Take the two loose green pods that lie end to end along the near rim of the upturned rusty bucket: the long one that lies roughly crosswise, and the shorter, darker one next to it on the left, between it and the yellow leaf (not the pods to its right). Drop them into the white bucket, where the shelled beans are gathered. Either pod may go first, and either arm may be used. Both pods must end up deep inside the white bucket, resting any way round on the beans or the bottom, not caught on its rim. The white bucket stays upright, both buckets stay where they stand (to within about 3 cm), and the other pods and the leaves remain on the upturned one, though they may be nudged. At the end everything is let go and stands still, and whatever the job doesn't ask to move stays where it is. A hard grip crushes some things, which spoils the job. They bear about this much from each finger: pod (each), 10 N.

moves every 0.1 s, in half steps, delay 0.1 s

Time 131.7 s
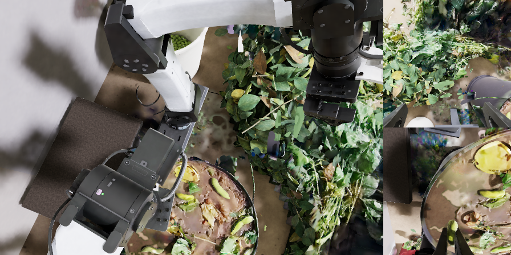C575 R478647252500600499598500480011 L560617295543589485466500406095

R497494495
R497494497
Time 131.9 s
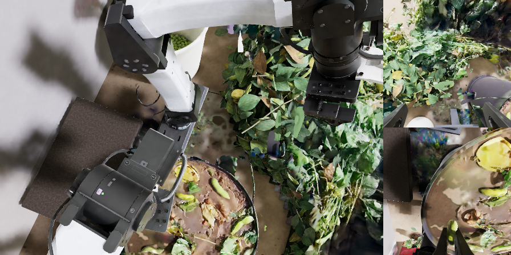C575 R477647252499600498598501480011 L560617295543589485466500406095

R498494499
R498494499
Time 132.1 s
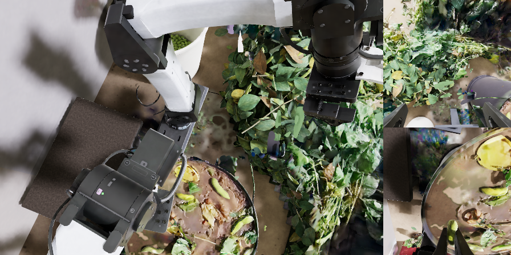C575 R477647251499600498598501480011 L560617295543589485466500406095

R498494501
R498496501
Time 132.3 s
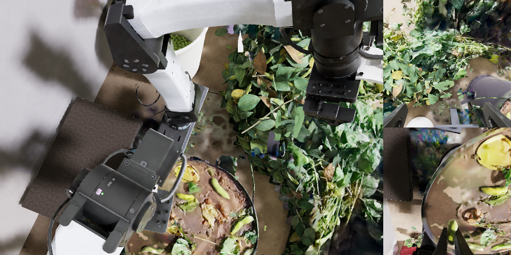C575 R477647251499600498598501480011 L560617295543589485466500406095

hold
hold
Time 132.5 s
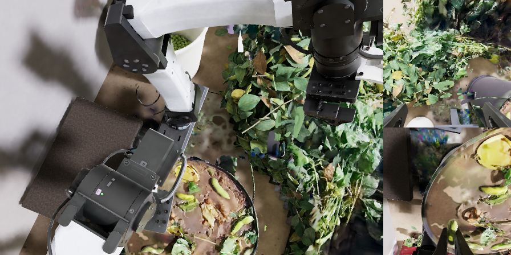C575 R477646251499600498598501480011 L560617295543589485466500406095

hold
R493490504
R486482508
R452462529508502498500
